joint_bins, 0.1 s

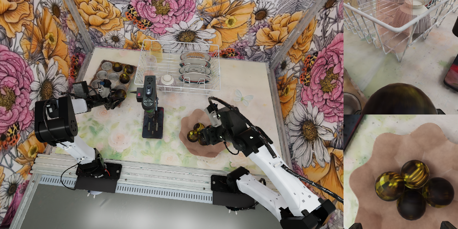R joints 35 51 48 -54 -4 5, 185 -164 171, 41 37 -83, 53 -84 -10, 69. L joints 19 96 38 10 61 41, 362 278 94, 60 -72 -36, -76 -65 5, 57. Camera -133 -23 895, 46 3 -89, 10 -99 2

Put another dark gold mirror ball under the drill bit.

127 128 128 127 129 125 194 128 129 131 125 127 129 151
